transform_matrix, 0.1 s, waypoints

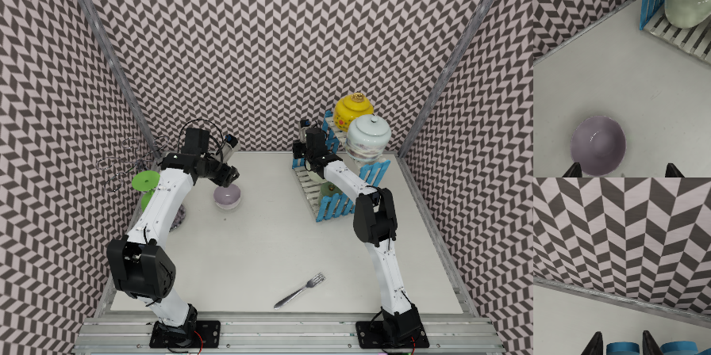R 657 -63 165, 88 24 -40, 27 -96 0, 29. L 425 186 248, 55 -41 -72, -63 -78 -4, 59. Camera -130 65 882, 64 0 -77, 0 -100 0
right matrix: 0.383 0.266 0.884 0.657 0.110 -0.964 0.242 -0.063 0.917 0.005 -0.399 0.165; gripper: 0.029
left matrix: 0.549 -0.626 0.554 0.425 -0.473 -0.779 -0.411 0.186 0.689 -0.036 -0.724 0.248; gripper: 0.059

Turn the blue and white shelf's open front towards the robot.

right matrix: 0.377 0.261 0.889 0.658 0.106 -0.965 0.239 -0.063 0.920 0.004 -0.392 0.163
left matrix: 0.537 -0.630 0.560 0.413 -0.449 -0.776 -0.442 0.185 0.714 -0.014 -0.700 0.318; gripper: 0.060
